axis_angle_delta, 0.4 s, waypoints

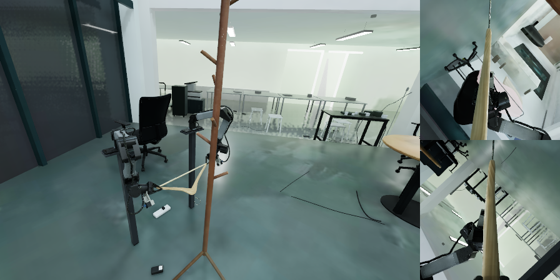R 283 -202 667, 29 90 -31, -68 -4 -73, 12. L 278 250 691, 31 -87 -39, 77 -1 63, 59. Camera 1148 -680 1417, -63 67 -38, 71 70 5

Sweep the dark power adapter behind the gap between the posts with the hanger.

right position: -2.1 0.2 -5.2; rotation: -0.72 -0.54 0.43 18.5; gripper: 0.0
left position: -0.8 2.9 1.1; rotation: -0.41 -0.49 -0.77 5.4; gripper: 6.0
